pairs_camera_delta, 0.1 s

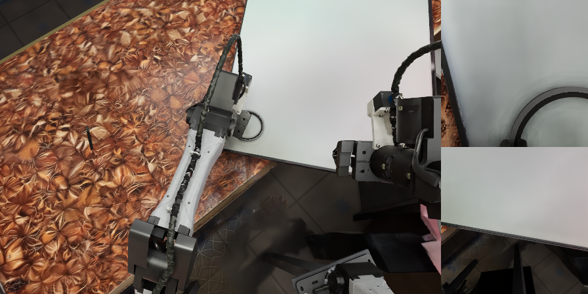R 271 16 544, 2 -10 99, 100 1 -2, 93. L 35 -78 757, 23 -13 97, 89 42 -16, 8. Camera 764, -1 -32 -95

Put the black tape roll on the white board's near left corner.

R: position x=+0 y=+0 z=+0 rotation rx=+0.1 ry=+0.0 rz=-0.1 grip=+1 | L: position x=+3 y=+3 z=+2 rotation rx=+0.1 ry=-0.5 rz=+0.1 grip=-8
